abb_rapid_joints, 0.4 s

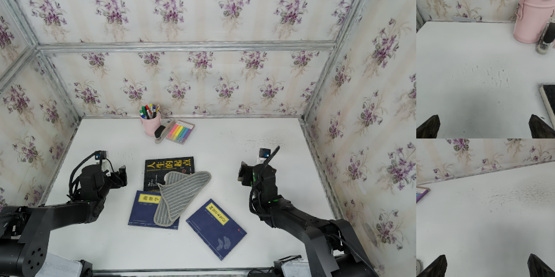R joints 15 76 26 25 15 15, 370 -245 123, 92 -1 -40, -8 -99 -14, 79. L joints -4 86 25 34 -7 -3, 388 297 85, 89 6 -45, 6 -100 -1, 93. Camera -137 -62 876, 65 -2 -76, -2 -100 1
T_ROB_R: MoveAbsJ [15.3,76.3,25.5,25.5,15.1,15.4], vmax, fine, tool0;
T_ROB_R: g_MoveTo 78.9;
T_ROB_L: MoveAbsJ [-3.9,86.0,25.2,33.7,-7.5,-2.9], vmax, fine, tool0;
T_ROB_L: g_MoveTo 93.0;

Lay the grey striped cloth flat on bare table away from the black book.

T_ROB_R: MoveAbsJ [24.3,80.1,40.1,-1.5,18.8,33.8], vmax, fine, tool0;
T_ROB_R: g_MoveTo 68.7;
